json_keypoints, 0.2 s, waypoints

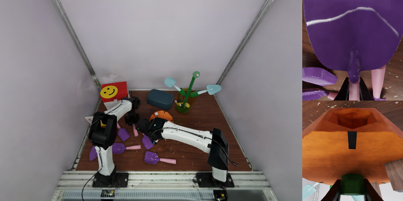R 295 3 165, 70 -27 -65, 36 93 0, 32. L 335 201 48, -12 0 -99, 33 -94 -4, 18. Camera -49 63 800, 64 1 -77, 0 -100 -1
{"right": {"points": [210.0, 35.9, 243.8, 285.1, -21.2, 165.3, 304.0, 27.1, 165.3]}, "left": {"points": [349.8, 201.0, 166.7, 341.1, 183.5, 46.8, 328.7, 219.3, 48.5]}}

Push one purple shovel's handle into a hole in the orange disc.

{"right": {"points": [210.4, 35.8, 244.1, 290.6, -7.2, 165.3, 298.0, 11.4, 165.1]}, "left": {"points": [345.8, 191.9, 258.9, 348.6, 180.7, 139.1, 341.5, 199.4, 138.8]}}
